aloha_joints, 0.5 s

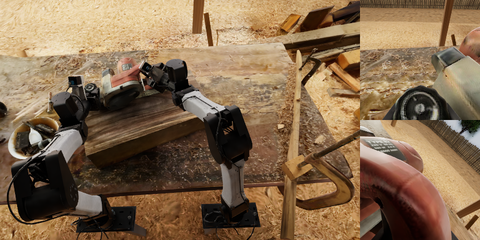R joints 24 114 84 15 -17 -36, 525 62 229, 72 65 -25, 67 -55 50, 57. L joints 15 85 45 27 18 4, 447 301 216, 97 -4 -22, -5 -100 -1, 50. Camera -101 -49 826, 54 -1 -84, -3 -100 -1
[0.270, 1.478, 0.777, 0.464, 0.310, 0.069, 0.53, 0.426, 1.995, 1.471, 0.259, -0.301, -0.631, 0.60]

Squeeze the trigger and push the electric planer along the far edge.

[0.272, 1.465, 0.770, 0.451, 0.293, 0.068, 0.41, 0.433, 2.027, 1.481, 0.301, -0.278, -0.636, 0.56]
